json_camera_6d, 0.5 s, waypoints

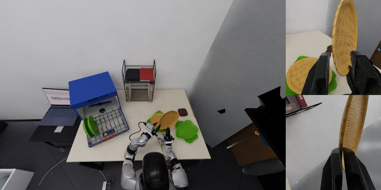R 204 276 919, -6 -100 0, 32 -2 -95, 5. L 113 222 832, 69 -51 52, 72 38 -58, 27. Camera 1051, 1 -65 -76
{"right": {"position": [0.204, 0.276, 0.919], "rotation": [-0.947, 0.054, -0.318, 0.318, -0.018, -0.948], "gripper": 0.005}, "left": {"position": [0.113, 0.222, 0.832], "rotation": [-0.105, -0.772, -0.627, 0.719, 0.377, -0.584], "gripper": 0.027}}

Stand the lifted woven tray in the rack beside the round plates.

{"right": {"position": [0.204, 0.276, 0.920], "rotation": [-0.947, 0.054, -0.318, 0.317, -0.018, -0.948], "gripper": 0.000}, "left": {"position": [0.132, 0.198, 0.854], "rotation": [-0.104, -0.754, -0.648, 0.725, 0.389, -0.568], "gripper": 0.000}}
